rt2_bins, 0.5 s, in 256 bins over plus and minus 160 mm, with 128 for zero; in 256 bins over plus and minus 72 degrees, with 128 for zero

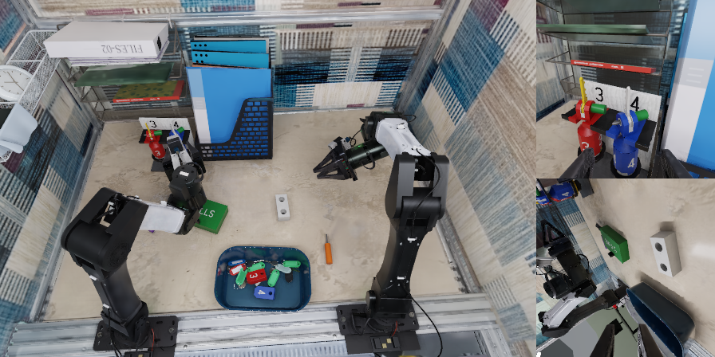R 359 -192 159, -6 87 -49, -33 -48 -81, 22. L 452 204 179, 95 32 0, 32 -95 3, 55. Camera -148 -19 889, 56 -3 -83, -6 -100 0

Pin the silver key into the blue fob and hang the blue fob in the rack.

0 128 128 128 128 128 128 194 128 128 128 128 128 128 102
